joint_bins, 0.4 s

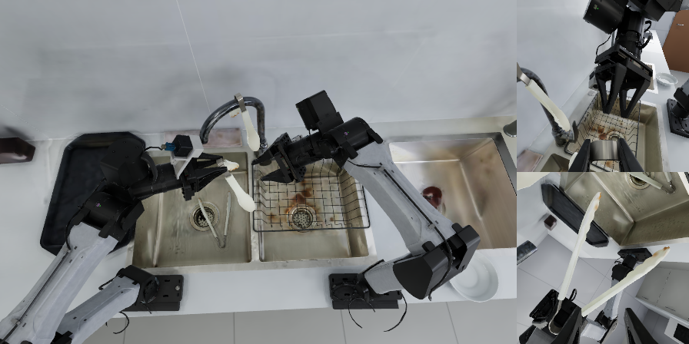R joints 29 94 91 -60 -50 82, 259 -18 281, -12 81 -57, -69 -48 -54, 42. L joints -23 61 54 -12 45 11, 252 74 330, 34 -91 -23, -93 -36 5, 26. Camera 10 -13 885, 37 0 -93, -1 -100 -1

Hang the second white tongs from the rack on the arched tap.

133 117 121 126 143 94 161 154 138 172 59 124 157 53
